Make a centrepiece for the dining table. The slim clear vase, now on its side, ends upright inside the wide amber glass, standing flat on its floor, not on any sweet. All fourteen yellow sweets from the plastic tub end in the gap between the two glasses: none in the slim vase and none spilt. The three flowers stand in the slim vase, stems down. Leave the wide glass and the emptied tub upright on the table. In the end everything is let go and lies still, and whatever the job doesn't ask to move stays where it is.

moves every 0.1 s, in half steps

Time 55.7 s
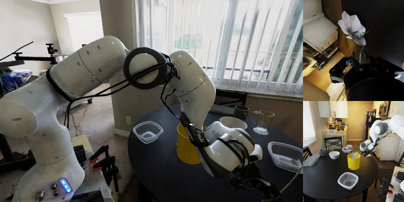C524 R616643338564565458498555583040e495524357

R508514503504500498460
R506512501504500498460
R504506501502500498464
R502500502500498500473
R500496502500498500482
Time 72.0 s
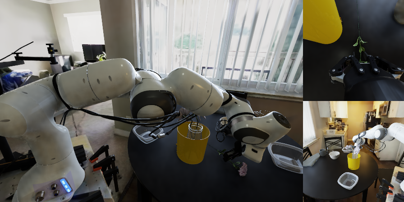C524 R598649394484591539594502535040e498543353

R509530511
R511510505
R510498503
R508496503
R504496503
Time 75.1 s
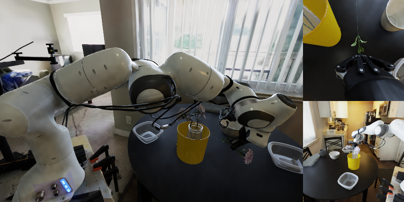C524 R602629396487592536594500533001e496531356

R461304493449504492500
R453306494434506488500
R449310496426506485500
R447314497421506482500
R449318494421506480500
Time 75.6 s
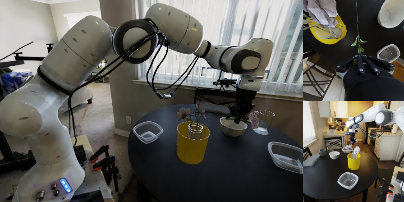C524 R597590395497600494596504529001e485506368

R451322494423506479500
R453324494425506477500
R455326498425504477500
R460326501424504475500
R457326509424502475500
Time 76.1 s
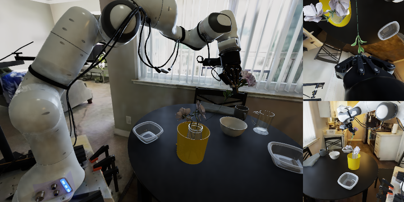C524 R587554393509583445598503521001e471495381

R451328514424502475500
R426350523433500476500
R401372528443498479500
R381426529462496487500
R366472525477496495500
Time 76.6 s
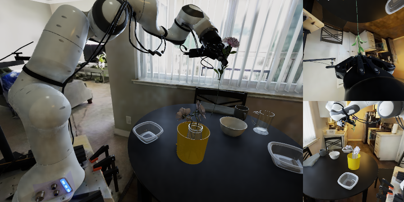C524 R571527397517554418598496517001e460491390

R385508514490494501500
R408524507494492503500
R444524503499492504500
R470520502499490504500
R489514507500490502500
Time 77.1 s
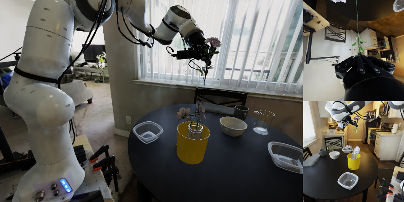C524 R557528396515551416599497516001e450482387

R498512512500490502500
R502512518500488502500
R503510522500488502500
R505510522500488502500
R506506515502492502500
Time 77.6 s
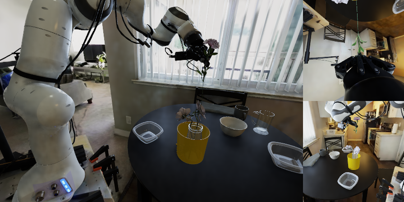C524 R556529398518551416598497519001e449481386

R505502507
R506500499
R504500498
R504500498
R504500498
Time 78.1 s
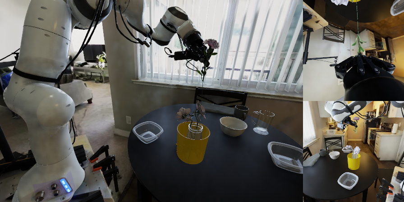C524 R557529398519552417598498521001e449481386

R504502498
R504502498
hold
hold
hold
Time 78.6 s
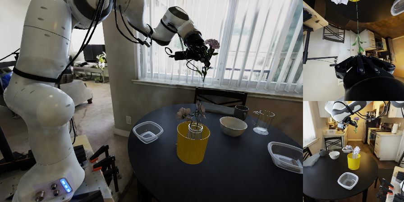C524 R557529398519552417598498521001e449481385

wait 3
R500516500
R502530498
R503566492502500502500
R502596488
R500626486506504499500
R496640486508504499500
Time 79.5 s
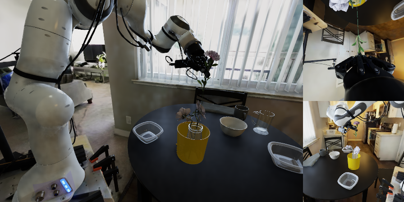C524 R558543396519553418597499522001e450482386

R495648489510504499500
R493648491510504499500
R491646495510506499500
R492644497510506501500
R492628503510506499500
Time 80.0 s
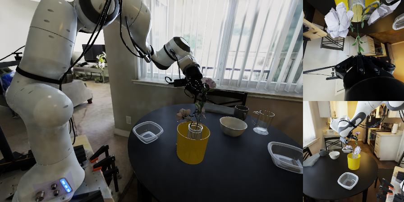C524 R558569395519557420597499523001e453484387

R493614505510506499500
R495584505506506499500
R494562503506506499500
R496536500504506498500
R496520500504506498500
